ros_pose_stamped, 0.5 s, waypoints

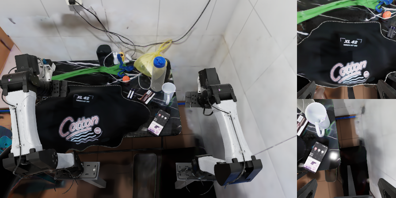R 258 -278 260, 39 -2 -92, -5 -100 0, 95. L 275 349 316, 47 0 -88, 3 -100 1, 95. Camera -161 -41 976, 52 -1 -86, 1 -100 2
right_pose: {position: {x: 0.2583, y: -0.2783, z: 0.2603}, orientation: {x: 0.979, y: -0.026, z: 0.201, w: 0.006}}
right_gripper: {position: 0.0946}
left_pose: {position: {x: 0.2752, y: 0.3491, z: 0.3164}, orientation: {x: 0.970, y: 0.017, z: 0.242, w: 0.004}}
left_gripper: {position: 0.0946}

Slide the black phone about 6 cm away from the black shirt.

right_pose: {position: {x: 0.2312, y: -0.1293, z: 0.1406}, orientation: {x: 0.958, y: -0.187, z: 0.210, w: 0.048}}
